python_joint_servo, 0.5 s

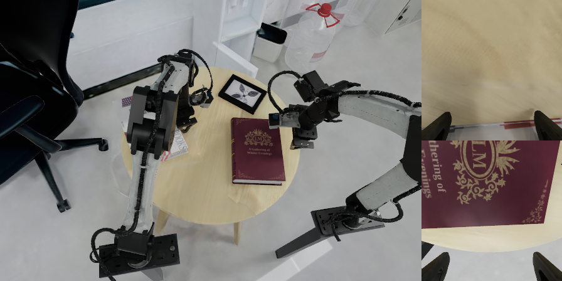R joints 19 91 58 -48 -5 -61, 281 -200 72, 12 14 -98, 98 -19 9, 94. L joints -21 137 111 -67 1 55, 416 147 16, -6 0 -100, -97 -24 5, 94. Camera -136 211 879, 46 -16 -87, -18 -98 8
right.servo_j([0.326, 1.591, 1.017, -0.837, -0.095, -1.058])
right.gripper.move(0.094)
left.servo_j([-0.363, 2.388, 1.937, -1.172, 0.015, 0.965])
left.gripper.move(0.094)

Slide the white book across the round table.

left.servo_j([-0.246, 2.297, 1.820, -1.109, 0.005, 0.878])
